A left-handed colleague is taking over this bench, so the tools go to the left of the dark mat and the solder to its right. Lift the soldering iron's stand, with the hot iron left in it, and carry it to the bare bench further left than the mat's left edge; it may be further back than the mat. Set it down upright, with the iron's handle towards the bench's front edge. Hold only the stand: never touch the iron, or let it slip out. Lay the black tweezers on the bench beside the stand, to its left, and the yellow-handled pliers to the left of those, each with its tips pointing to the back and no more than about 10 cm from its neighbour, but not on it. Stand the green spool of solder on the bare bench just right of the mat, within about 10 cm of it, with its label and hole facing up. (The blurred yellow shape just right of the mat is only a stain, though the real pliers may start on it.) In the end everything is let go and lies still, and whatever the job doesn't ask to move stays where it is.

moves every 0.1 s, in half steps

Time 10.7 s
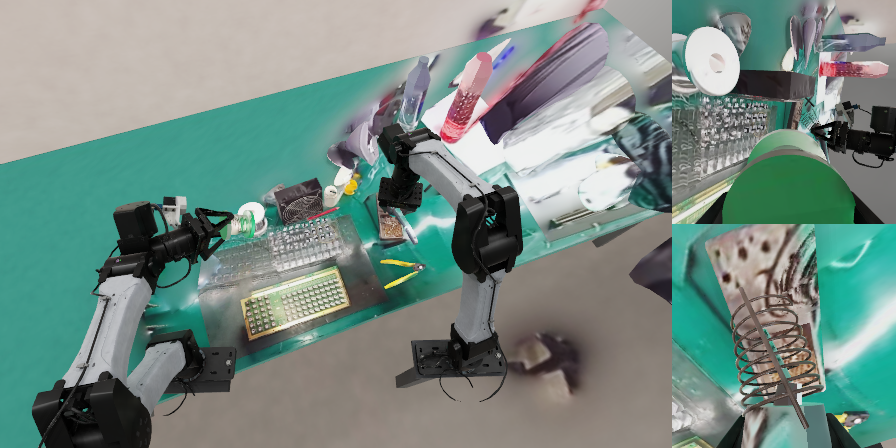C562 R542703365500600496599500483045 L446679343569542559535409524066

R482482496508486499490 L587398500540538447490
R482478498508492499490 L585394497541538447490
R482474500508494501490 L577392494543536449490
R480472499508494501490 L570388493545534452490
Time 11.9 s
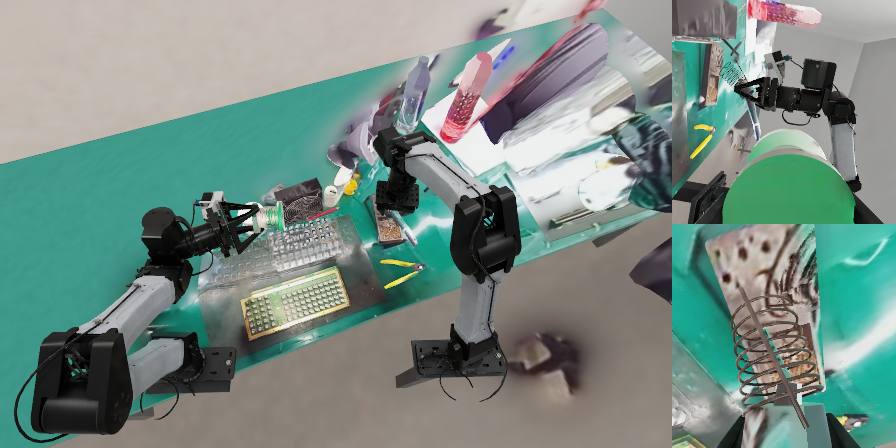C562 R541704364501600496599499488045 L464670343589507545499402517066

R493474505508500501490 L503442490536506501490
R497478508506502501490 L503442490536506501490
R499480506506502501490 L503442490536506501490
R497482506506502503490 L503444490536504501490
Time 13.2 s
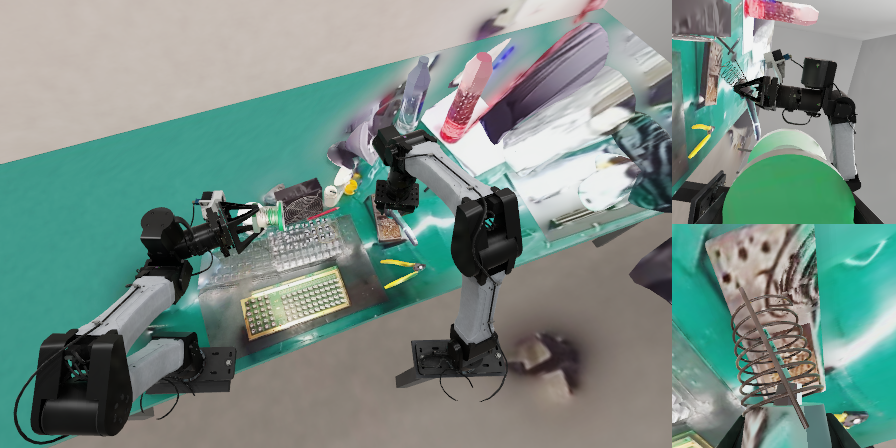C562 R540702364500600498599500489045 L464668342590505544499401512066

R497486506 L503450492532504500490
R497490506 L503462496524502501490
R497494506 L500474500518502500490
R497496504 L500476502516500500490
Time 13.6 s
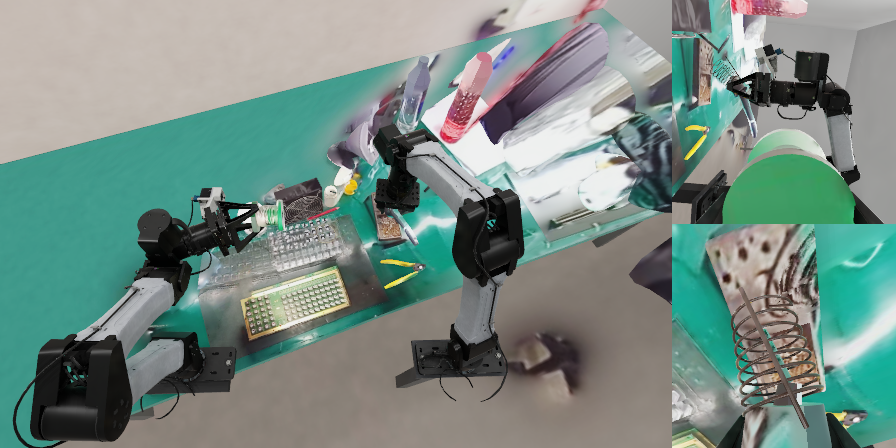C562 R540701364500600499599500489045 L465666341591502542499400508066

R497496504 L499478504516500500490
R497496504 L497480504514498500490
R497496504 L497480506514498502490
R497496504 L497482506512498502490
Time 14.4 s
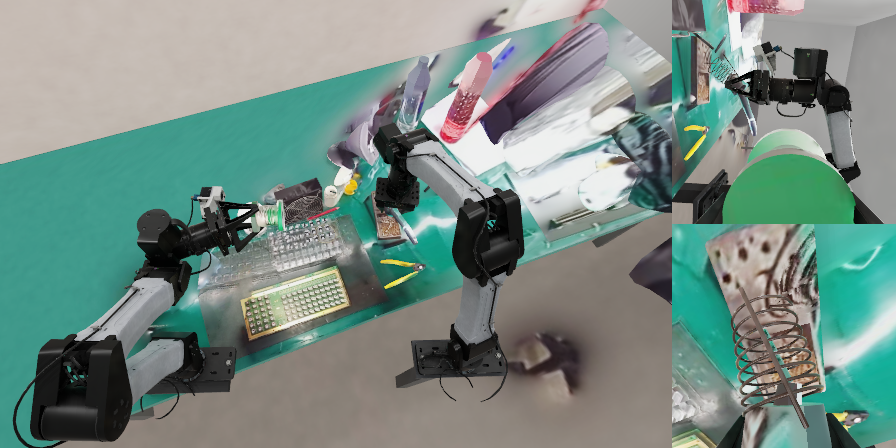C562 R540701365499600499599500488045 L465665341591502542499400506066

L497484506510496501490
R500504500 L497484506510496501490
R500506500 L497484506510496499490
R500516500 L497484508508496499490
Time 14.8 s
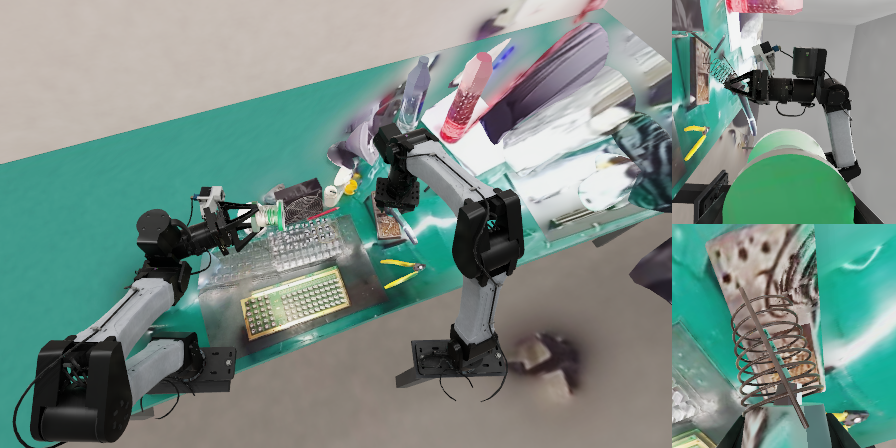C562 R540701365499600500599500488045 L465665341591502542499400505066

R500522500 L497486508508496499490
R500528500 L497486508508496499490
R503534496 L497486508508496499490
R503532492 L497488508508496501490
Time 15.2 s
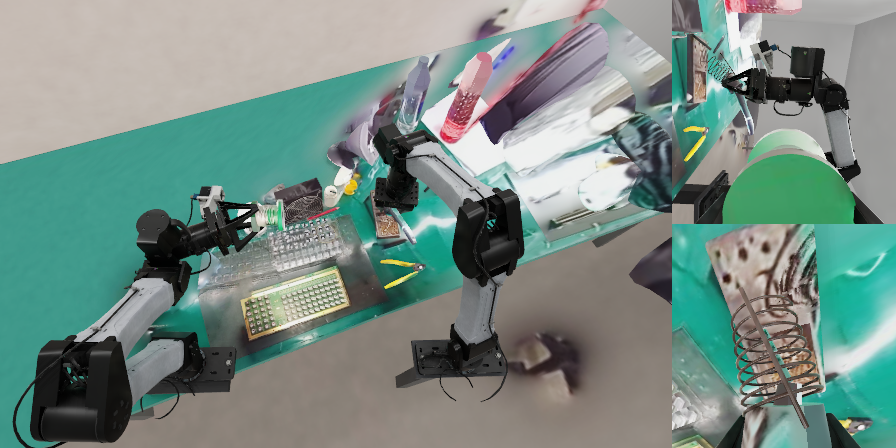C562 R540702366499600501599501488045 L465664341591501542499400504066

R503528492 L497488508506496501490
R503524494 L497488508506496501490
R503522494 L497488508506496499490
R503522492496500497532 L497488508506496499490
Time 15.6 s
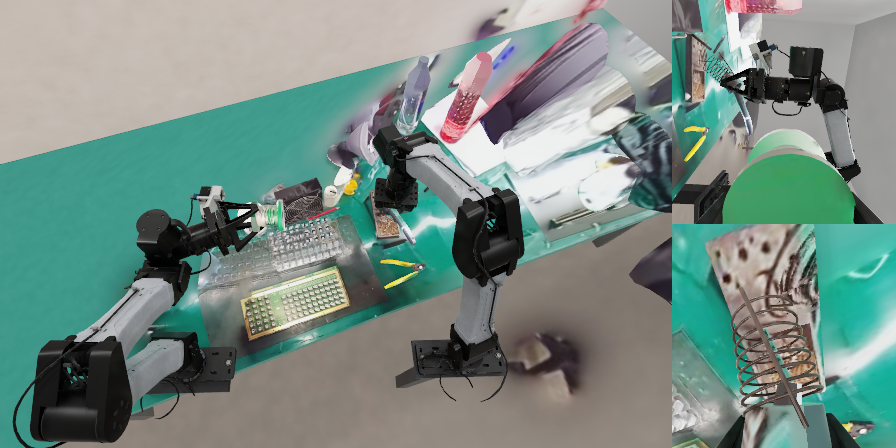C562 R540703366498600502599502488046 L465664341591501542499400504066

R503522490494500497532 L497488508506496499490
R505522491494500497529 L497488508506496499490
R506526487492500497500 L497488508506496499490
R506530487491500495500 L497488508506496501490
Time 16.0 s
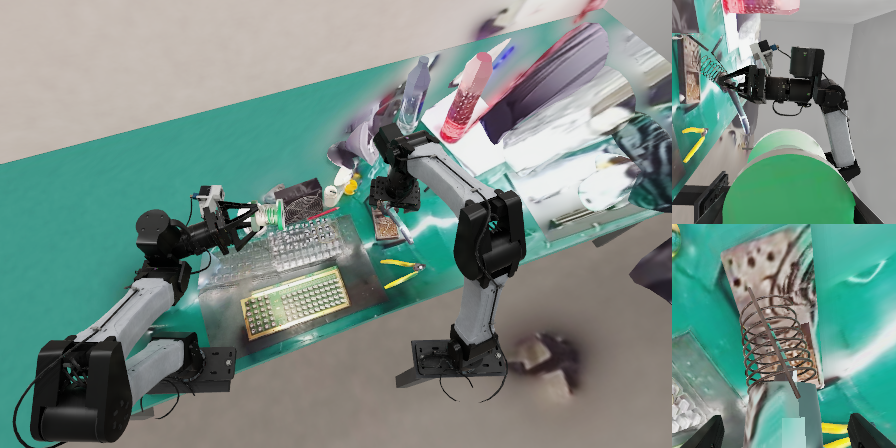C562 R539701367498600504599503488076 L465664341591501542499400503066

R506532485491500495500 L497492506
R506532485489500494500 L499494506
R506524485489500494500 L499494506
R506516485489500494500 L499494506
R506490487491500495500 L499494504
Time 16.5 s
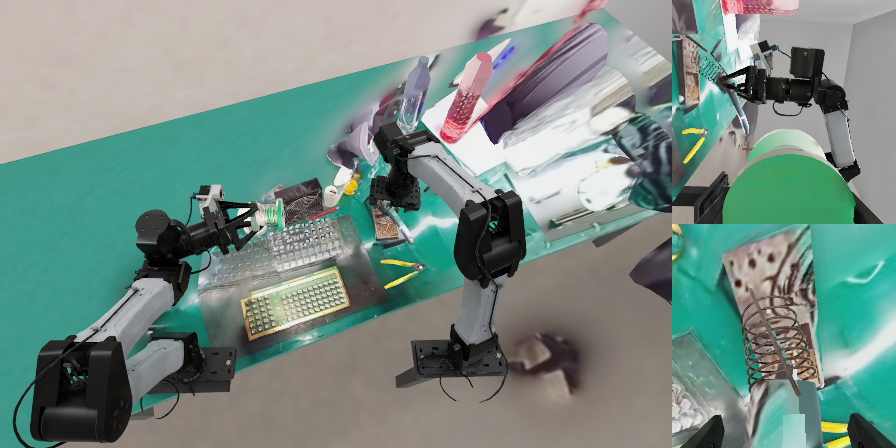C562 R539700367497600504599503488076 L465664341591500542499400503066

R506470487488500496500 L499494504
R498454482492498501500 L499494504
R491448475491498507500 L499494504
R477458463495498522505 L499494504
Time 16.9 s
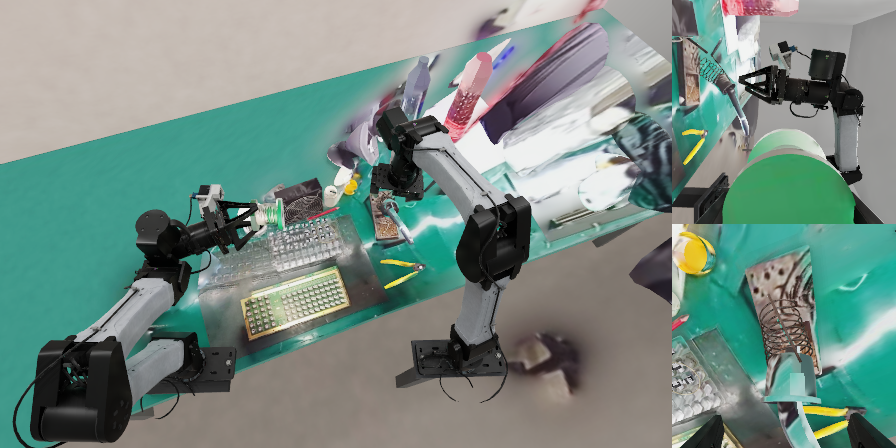C562 R538688369494599509599507488077 L465664341591500542499400503066

R460468456497498534505 L500494502
R444482454502498547508 L500494502
R431492456505498553506 L500494502
R420500465508496558507 L500494502
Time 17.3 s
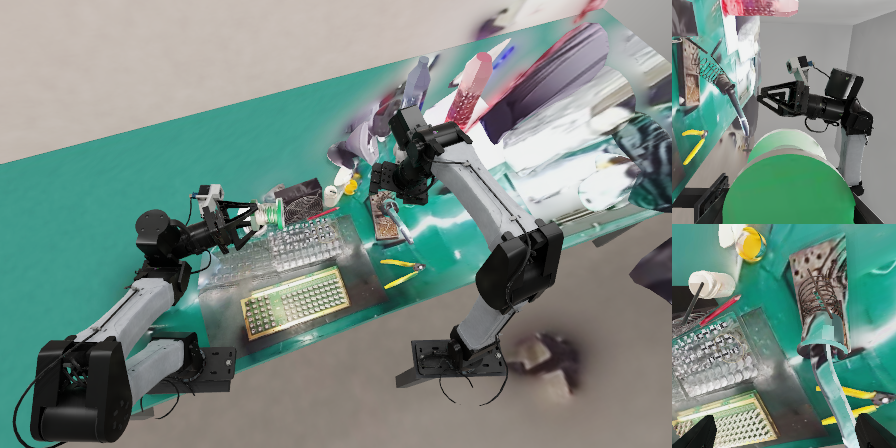C562 R533678362474595517595528489085 L465664341591500542499400502066

R413498472510496562505 L500496502
R410494478511496564507 L500494502
R410490482513496566505 L500496502
R407490483509492566500
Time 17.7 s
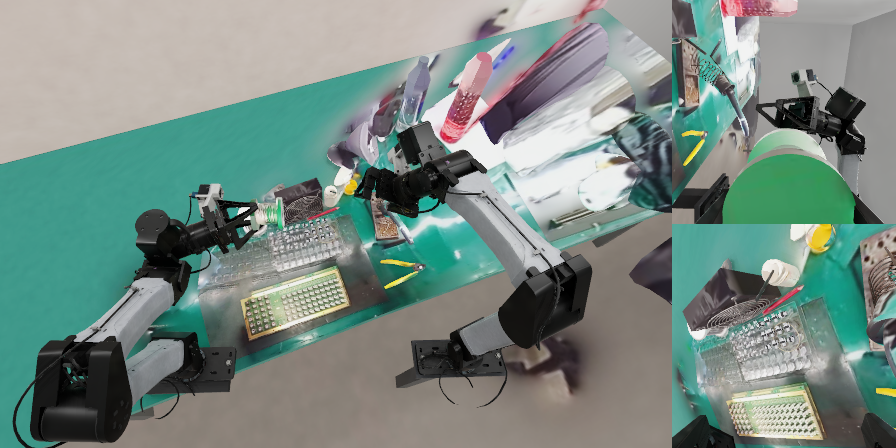C562 R523673356448581526583555494092 L465663341591500542499400502066

R405490485505488565500
R405494485498482562500
R407498483492478561500
R410500478488474559500
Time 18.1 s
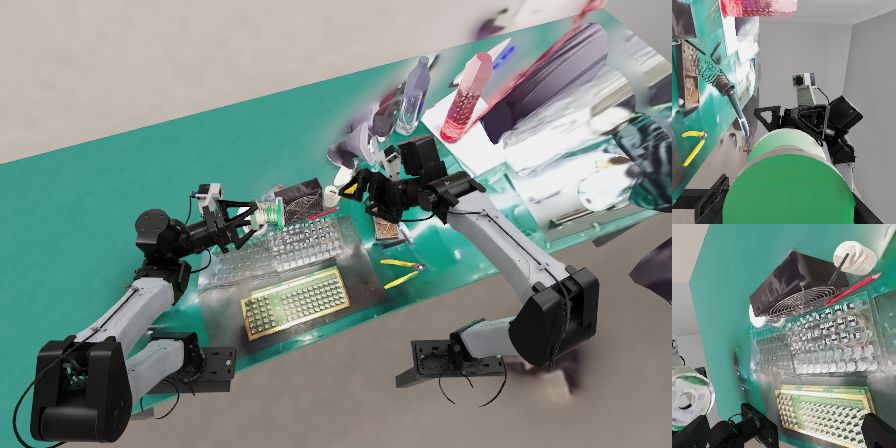C562 R512669353426562524564577499092 L465663342591500542500400502066

R413500474488472559500
R413496470488470559500
R415496468490468561500
R417494469490468561500
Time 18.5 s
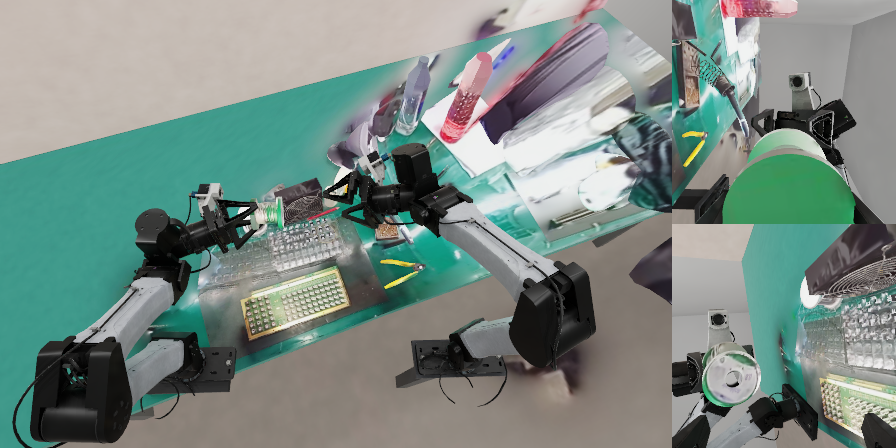C562 R500666349409540513540591501092 L465663342590500543500400502066

R419498469490468559500
R421500471488468557500
R427500472489470555500
R441502474492474545500
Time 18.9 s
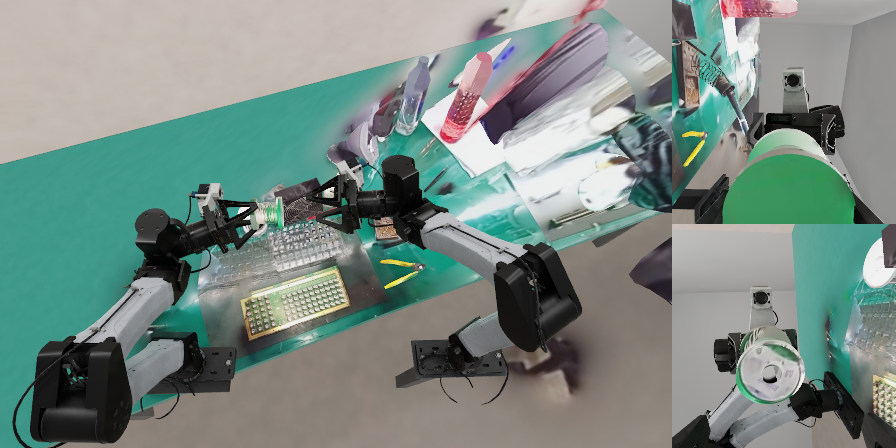C562 R488663345401512499512599499092 L465663342590500543500400502066

R457502476495478540500
R474506482498484526500
R488516486500488516500
R495528489497492506500
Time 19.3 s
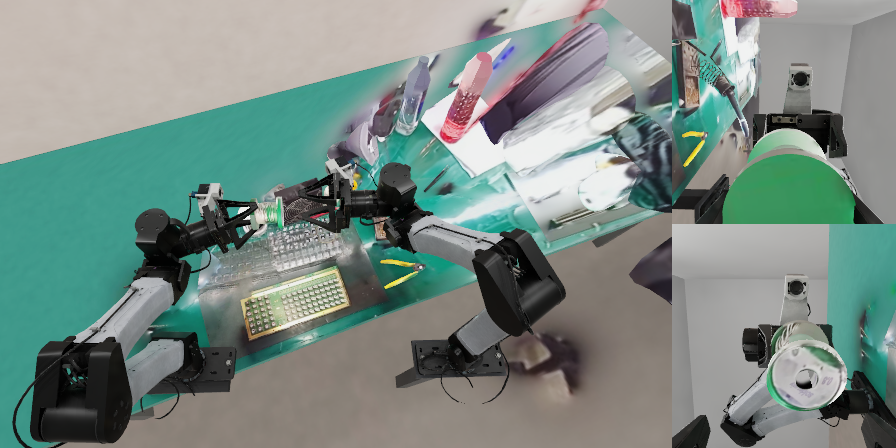C562 R485658344400500495500600501092 L465663342590500543500400502066

R497542490496492499500
R497552490493494495500
R497556492493494495500
R497556492493494495500
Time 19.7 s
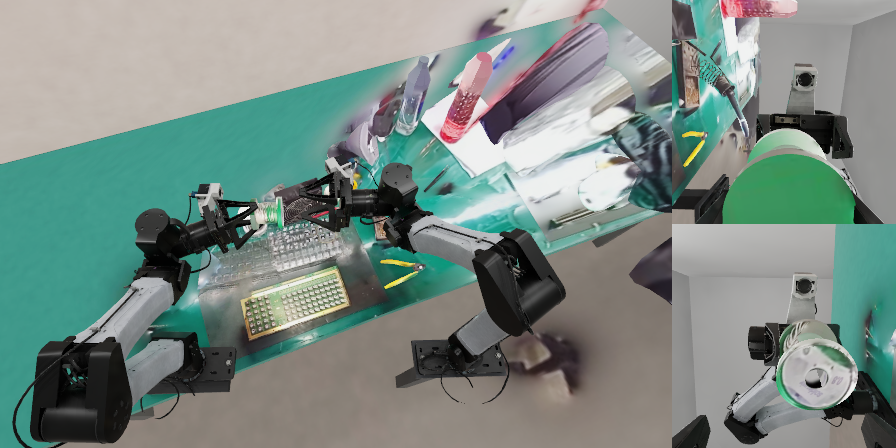C562 R485657343400498495498600502092 L465663342590500543500400502066

R497556492493494495500
R497558492493494495500
R497558492493494493500
R497560494493494493500
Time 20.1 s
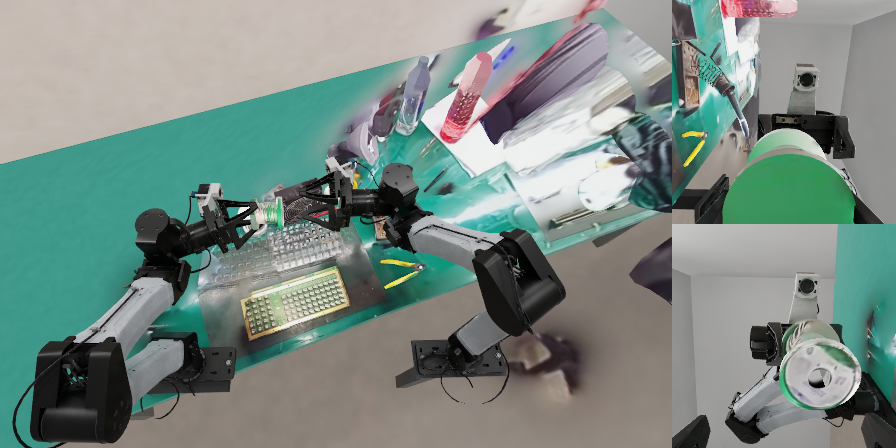C562 R485656343400498494498600502092 L465663342590500543500400502066

R497560494493494493500
R497560494493494493500
R497560494493494493500
R497560494493494493500
R497560494493494493500
R497554495493496493500
R499536496
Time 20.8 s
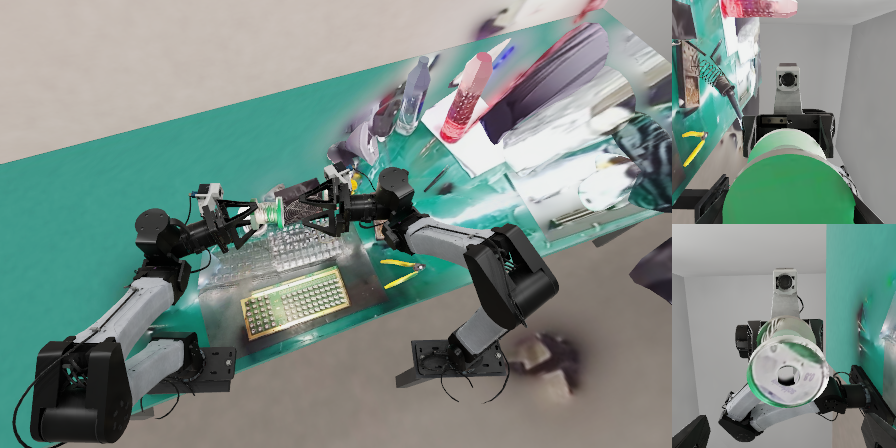C562 R485663343400501493501600497092 L465663342590500543500400502066

R499512496
hold
hold
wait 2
L506500501
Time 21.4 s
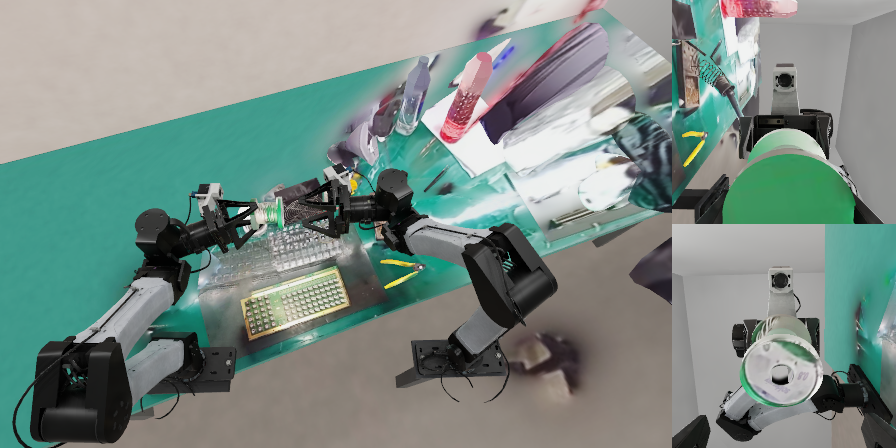C562 R485664342400501492501600498092 L465663342591500543500400502066

L512502502
L528504504
L537504507
L527504508
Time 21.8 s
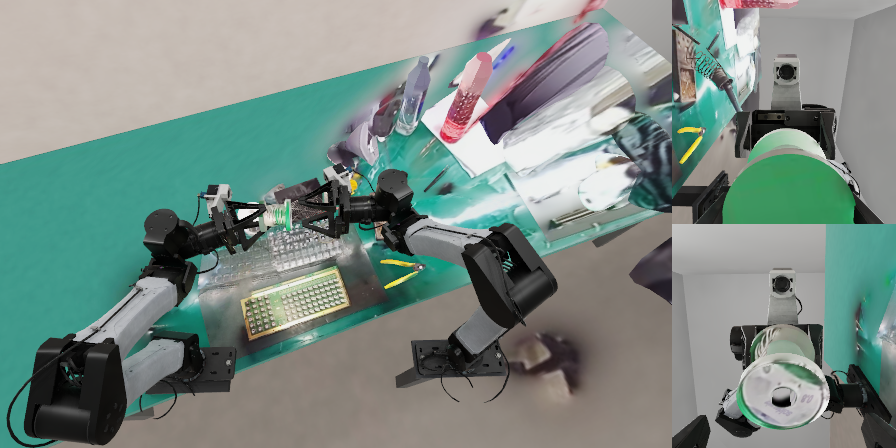C562 R485664342400501492501600499092 L470663340592501540500400502066

L522504513
L518502517502494498490
L522502517502494498490
L522500513
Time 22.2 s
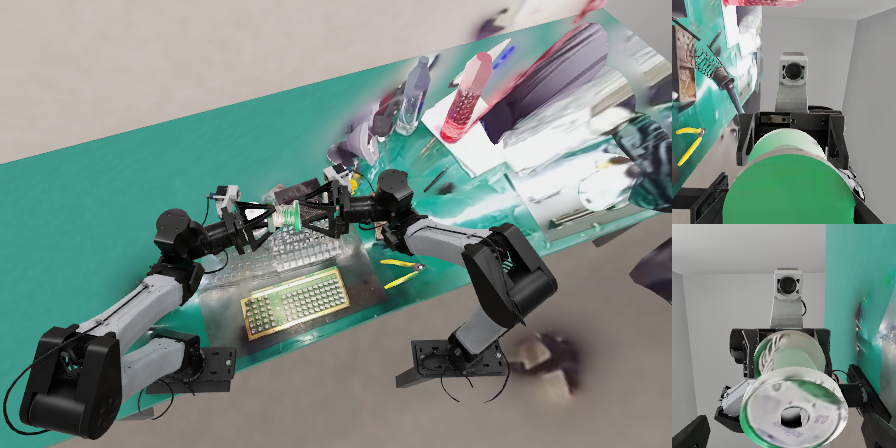C562 R485664342400501492501600499092 L474665341592502540500400504066

L515494512504496499490
L510490514504494499490
L510490514504494499490
L515492510
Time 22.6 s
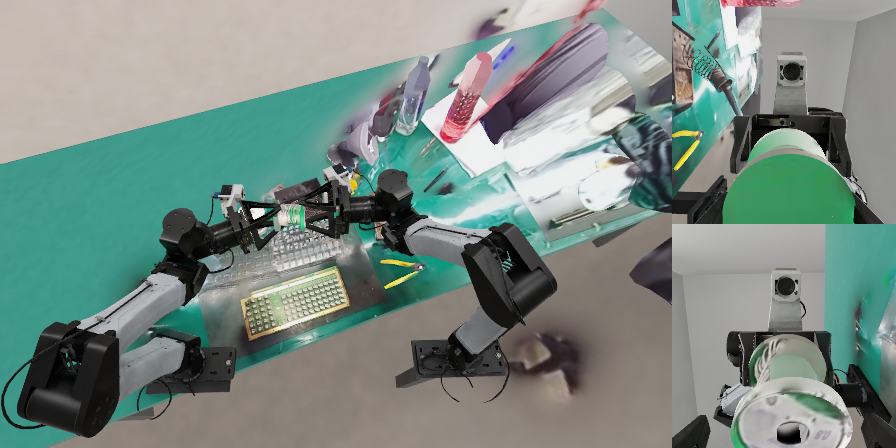C562 R485664342400501492501600499092 L477664342591502541500400503066

L513496510
L509498509
L503498510
L501496510
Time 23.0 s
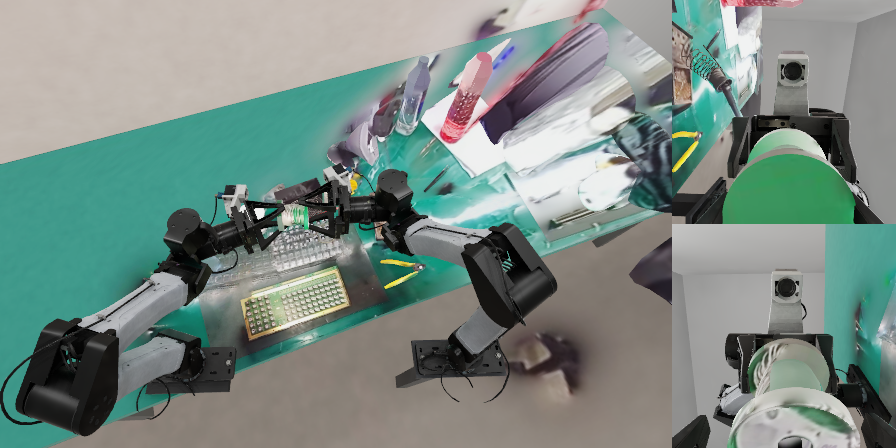C562 R485664342400501492501600499092 L478665342591502542501400503066

L501496508
R500500500500500500460 L501496506
R500500500500500500460 L501494506
R500500500500500500460 L499494506
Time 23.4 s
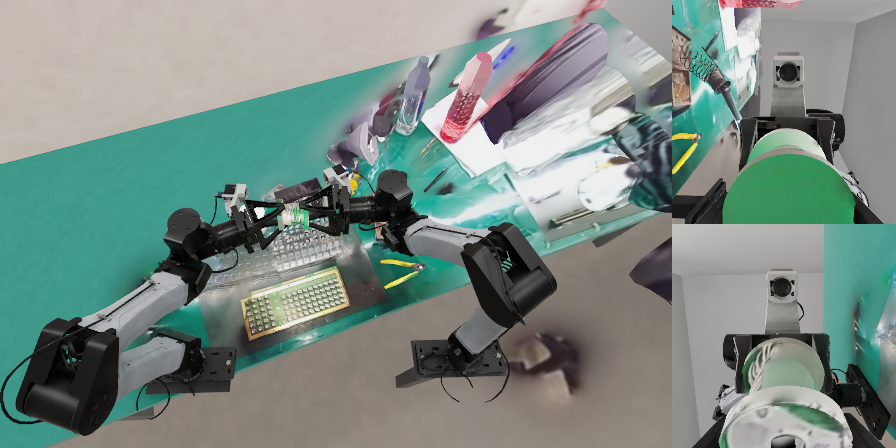C562 R485664342400501492501600498066 L478664342591501542500400503066

R500494500502500502460 L499498506
R500494500502500502460 L499498506
R500496500502500502460 L499498506
R500496500 L499498506
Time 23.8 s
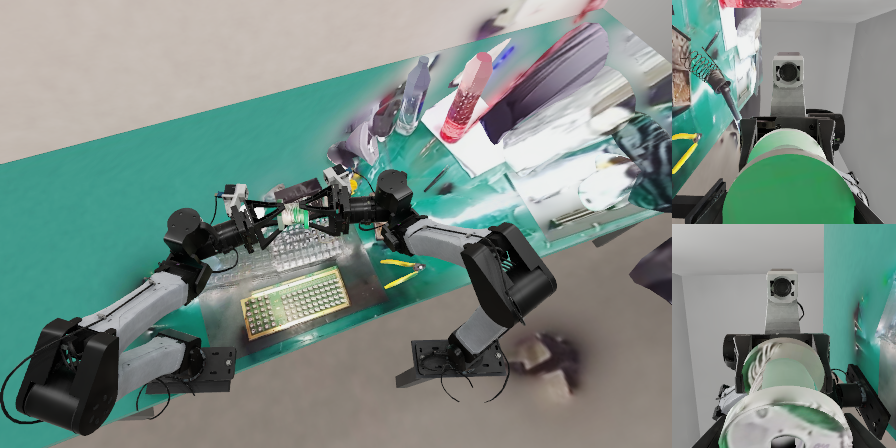C562 R485665342400501492501600498066 L478664342591502542500400503066

R500494500 L499498506
R500494500 L499498506
R500494500 L499496504
R500492498 L499496504
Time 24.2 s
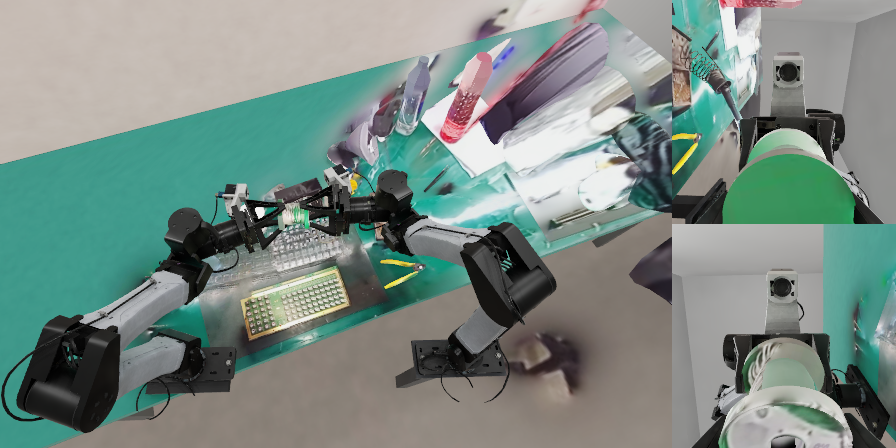C562 R485665343400501493501600498066 L478665342591501542500400503066

R500492498 L497496504
R500492498 L497496504
R500492498 L499496504
R498492498 L499496504
R498492498 L497496504
R498492498 L497496504
R498492498 L497496504
R500492498 L498496502
R500492498 L498496502
R498492498 L497496504
R498492498 L497496504
R500494498 L497496504
R500492498 L498496502
R498494498 L497496504
R498492498 L500496502
R500492498 L500496502
R498492498 L500496502
R498492498 L498496502
R498494498 L497496504
R500492498 L497496504
R500492498 L498496502502498498523
R498494498 L500496502502500498523
R498492498 L498496502502498498521
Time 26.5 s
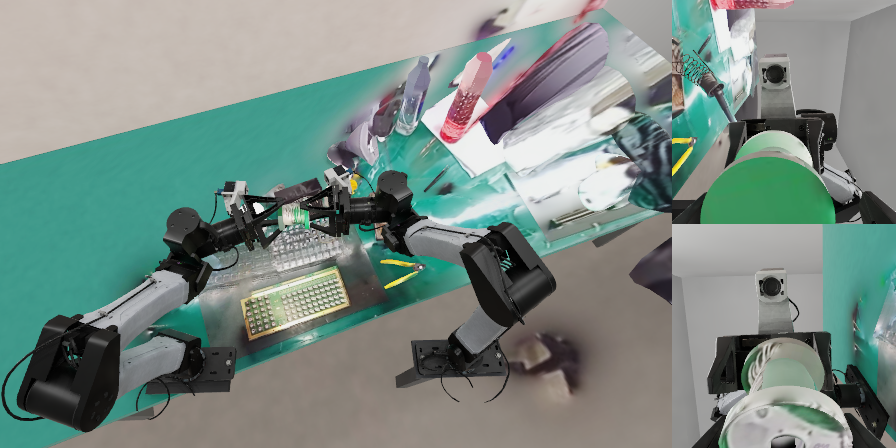C562 R485665343400501493501600498066 L478662343591499542499400499088

R498490498 L498512500
R498490498 L498514500494500501500
R498492498 L498516500494500503500
R508492499 L498516500494500503500
R516490500 L500518500494500503500
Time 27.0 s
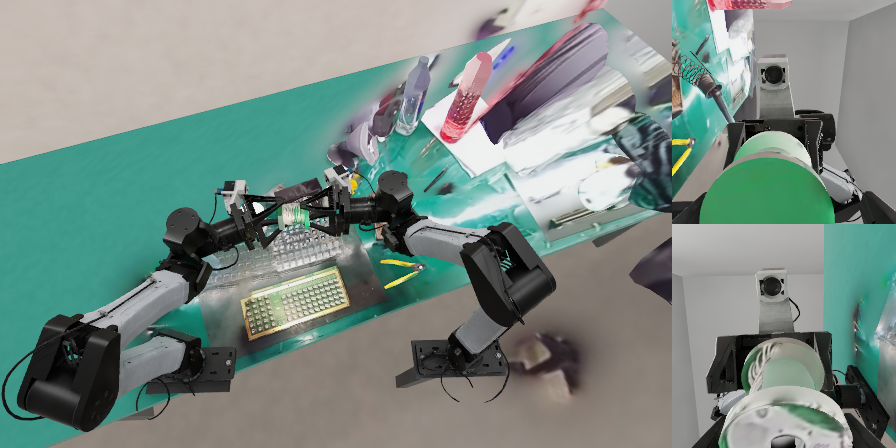C562 R485665343400501493501600499066 L478662343591498542499400498088

R542490502500500498490 L500518498494500503500
R568488503 L498518500494500503500
R597486499504506486490 L500516502492498503500
R615484503507514477490 L501516504491496505500
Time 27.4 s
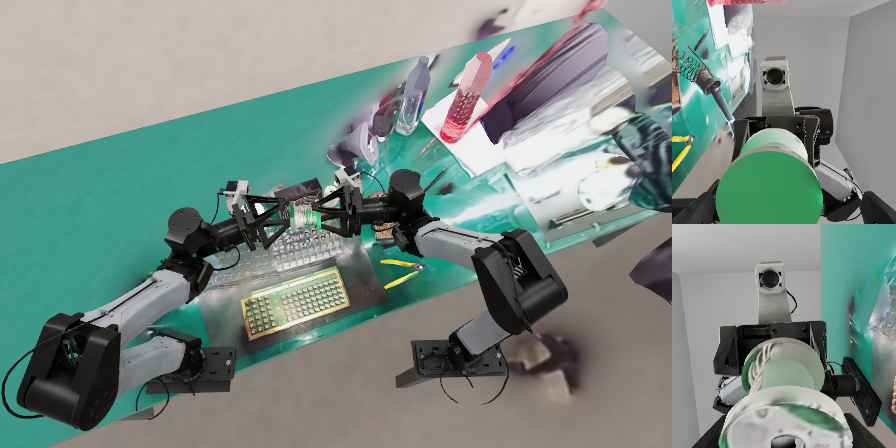C562 R494665342400504493504600497066 L479660343591497541498400497089

R619484500512524459490 L515522510486496512500
R615476487519526450490 L529544508477496523500
R610472479524526441490 L549568511463496535500
R612472479527528435490 L559590514453494546500
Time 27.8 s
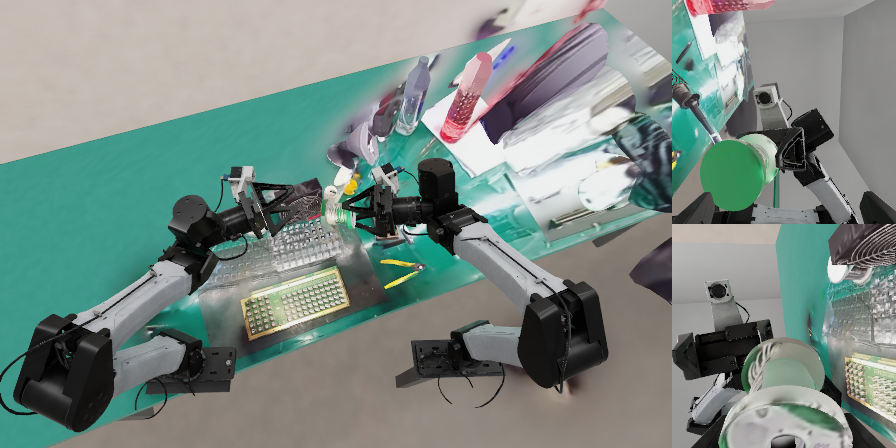C562 R512663343406532512532595500066 L487651345591499542502400492089

R618478480525530433490 L560606516448492554500
R622486476522532430490 L558626520443490561500
R624486476520528430490 L554640517441490565495
R628480479520526428490 L551640511442490567495
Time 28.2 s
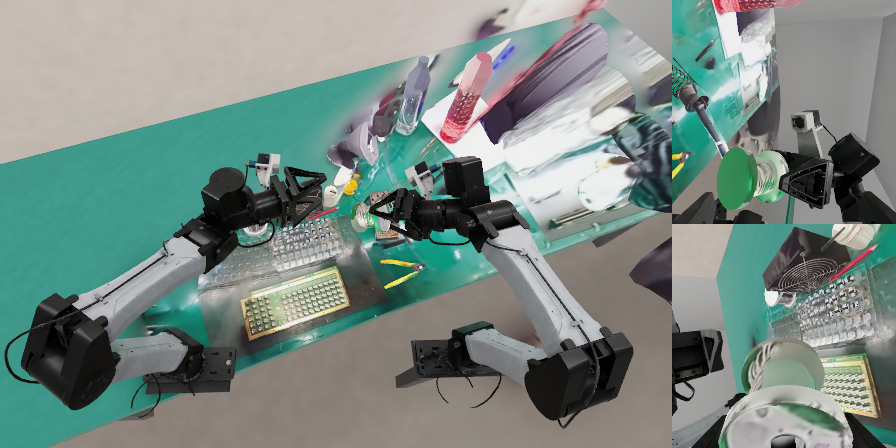C562 R528665341423558527559580498066 L499652351589517543517402503086

R636478492518518428490 L548638506444490569500
R643480501516512425490 L544634500444490569500
R652486511512504425490 L541634497446490571500
R655498517505496422490 L535634495446492571500
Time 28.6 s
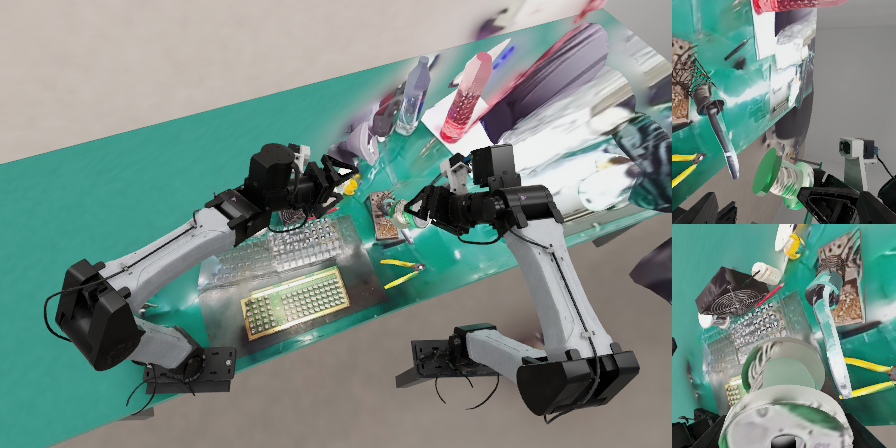C562 R549664344451579536584554495066 L513655356582539543535408515084

R655508521498492423490 L530636490446492573500
R652512523494488425490 L524636487445492575500
R643520530489486434490 L521638481446494573495
R636528539482486441490 L515640478448494574495
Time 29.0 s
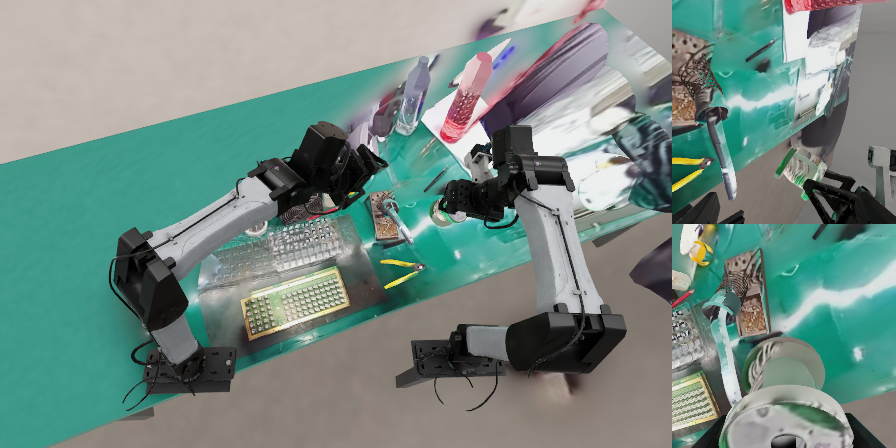C562 R573671351483595527598519495066 L528659362570560540553420527080

R617534542478488453490 L503654474450494568500
R601536542477490463490 L496666473453494562500
R575520528483492474490 L486678470457494553500
R556502516489494480490 L485678474462496543500
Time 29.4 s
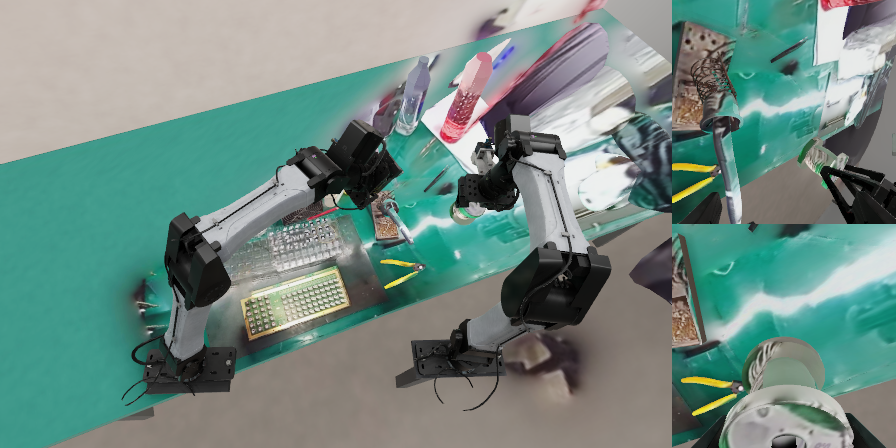C562 R584681358495599515600505497066 L535670364561570536562429534080

R536482503496496485490 L479660473467498536500
R525472495501498490490 L479638473471498532500
R517470490501500494490 L476612470476498527500
R516472488 L472598468476500527500
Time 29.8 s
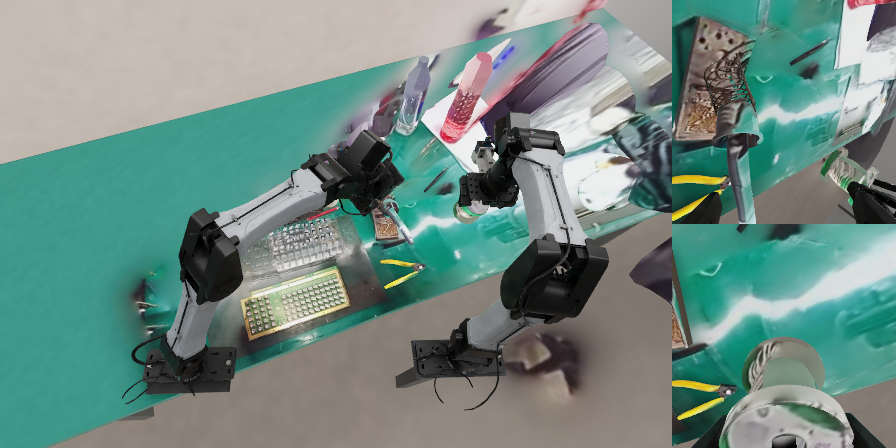C562 R586681359498599514600502500066 L537678366559573534564432536080

R516472488 L468590465476500525500
R516472488 L464590465476500527500
R514474488 L463592463476500527500
R514474488 L463594463474500529500
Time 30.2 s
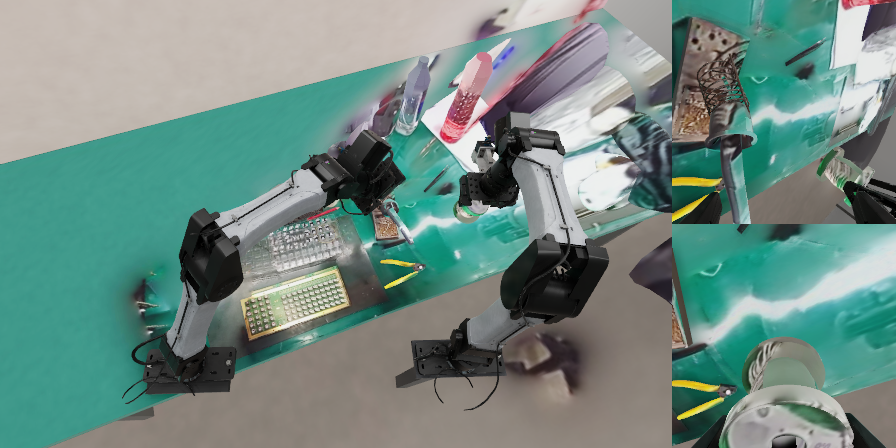C562 R586681360498599514600502500066 L537677366559572535563431535080

R514474486 L461594462474500529500
R514474486 L461596460474500529500
R514474486 L461596460474500529500
R514474488 L461596460474500529500
R514474486 L461596460474500531500
R514476488 L461596460474500531500
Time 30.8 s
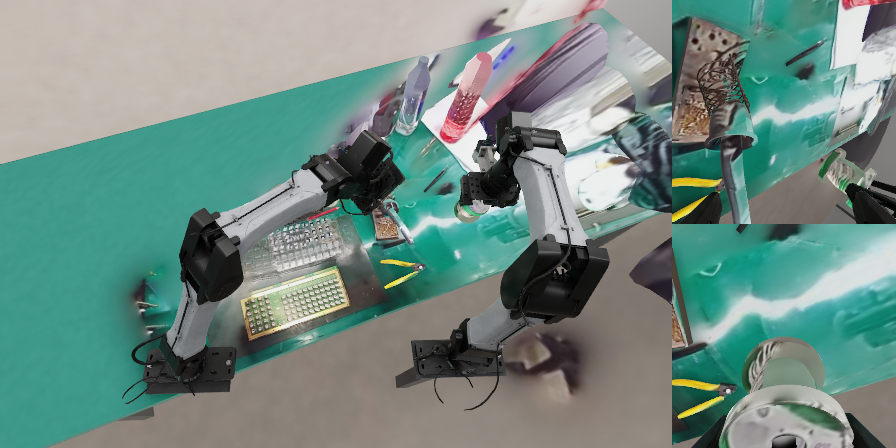C562 R586680359498599514600502500066 L537678366559573535563431536080

R512478489 L461592462474500529500
R510478489 L461584462476500527500
R510478489 L461580462476500527500
R509480491 L461578462476500527500
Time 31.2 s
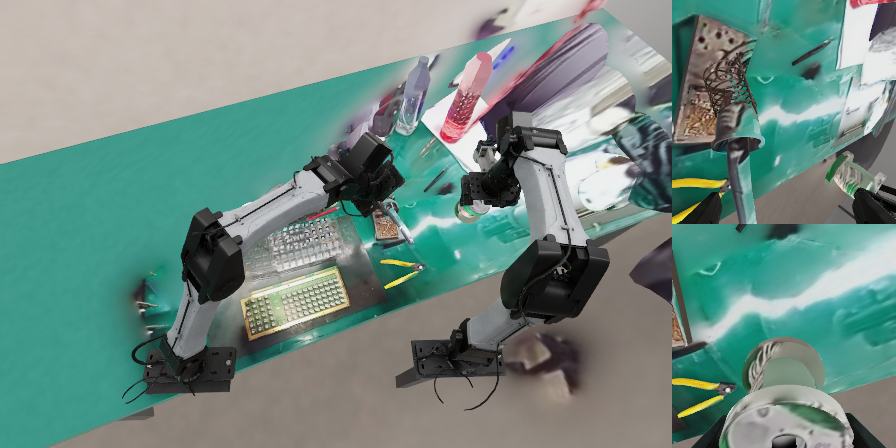C562 R586680359498599514600502499066 L537680366558574534564433536080

R509480491 L462574465476500525500
R509480491 L462574465476500525500
R509480491 L462574465476500525500
R509480491 L462574465476500525500
R507482491 L462574465476500525500
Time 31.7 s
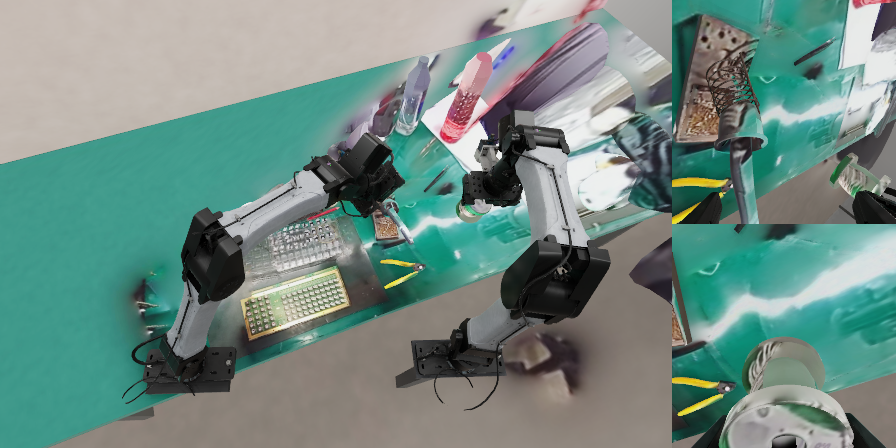C562 R587679359498599514600502499066 L537681365557575533565434537080

R505488493 L464570465479500523500
R501492492 L468558469481500520500
R501492494 L477536477488500515500
R501492496 L482518481490500511500
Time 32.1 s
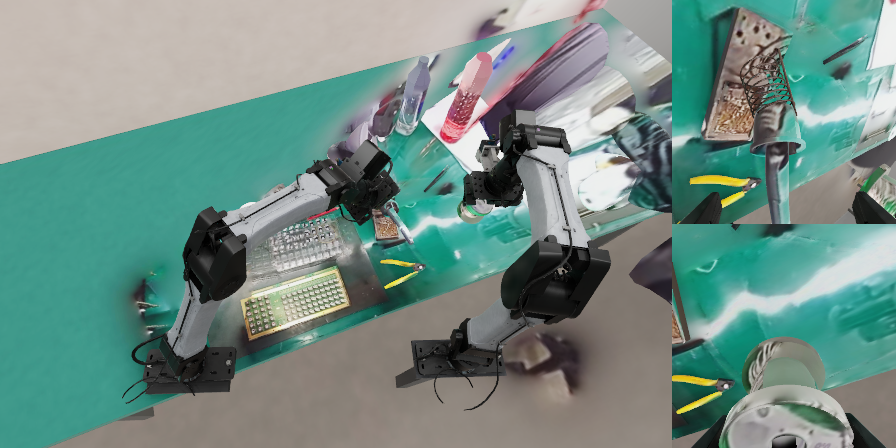C562 R587679358499599513600501499066 L534687363553580529569440541080

R500492498 L484514484493502509500
R500492498 L486514484493502509500
R500492498 L486514486493502509500
R500492498 L486514486493500509500
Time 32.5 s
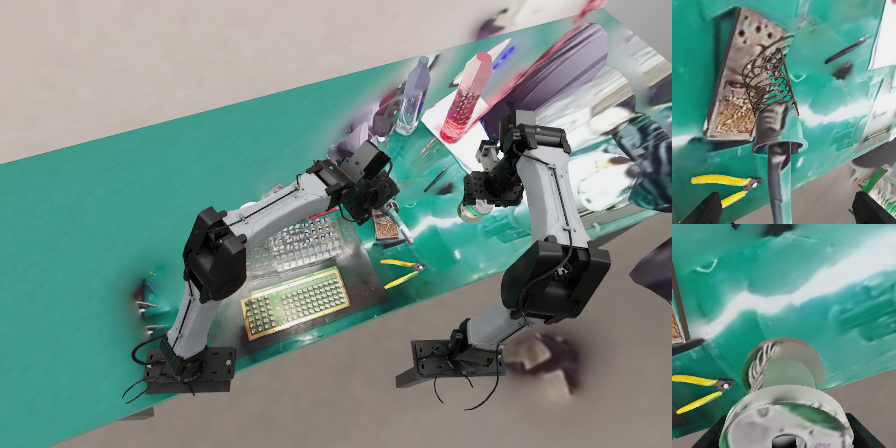C562 R587679358499599513600501499066 L534688363552580529569440541080

R500492498 L489518490493500507500
R500492498 L493522495493500507500
R500492498 L503538508493500505500
R500492498 L511550520495500503500
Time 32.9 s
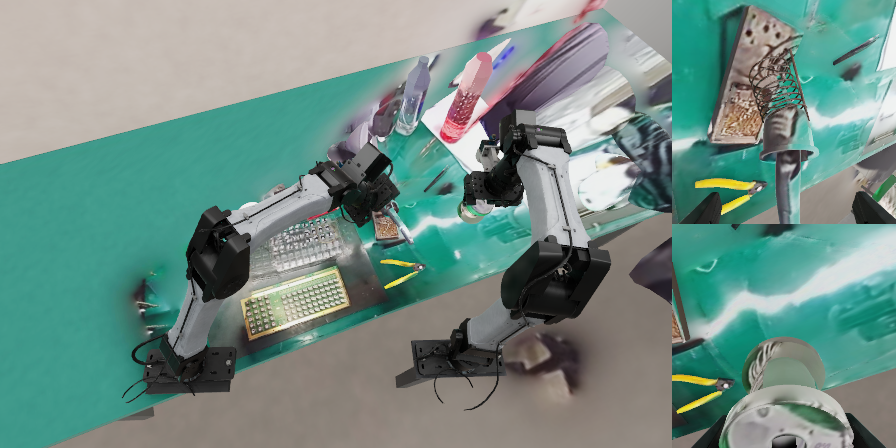C562 R587678358499599513600501499066 L534692363551582528570442542080

R500494498 L509536519
R500496498 L516526518
L520512519
L521508521501500494500
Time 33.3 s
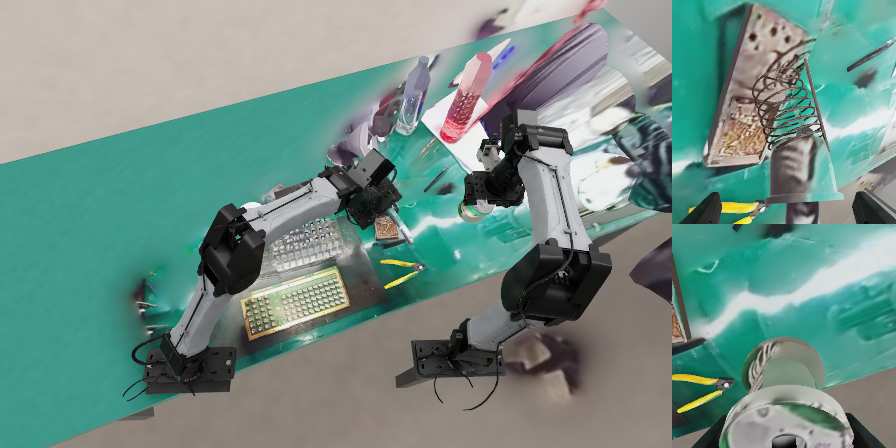C562 R587678358499599514600501499066 L537699366550582527570443543080

L518514517
L509508509
L509504507
L509500507
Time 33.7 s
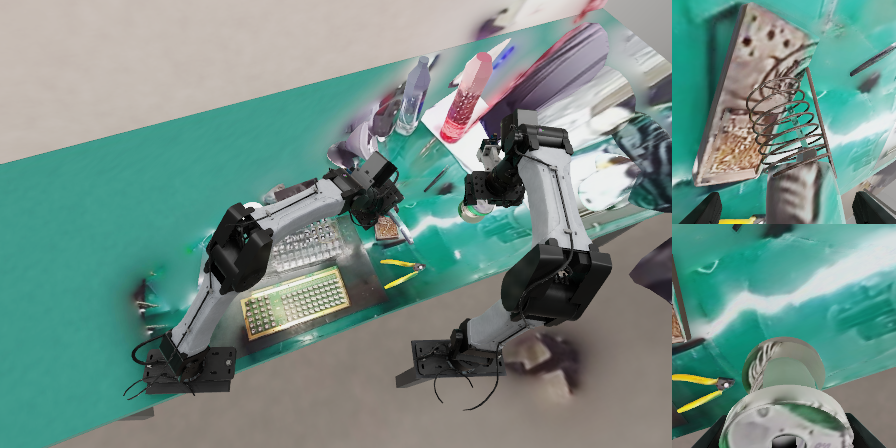C562 R587678358499599514600501499066 L539703367550582527570443543080

L511500508
L509504507
L507506505
L505504505
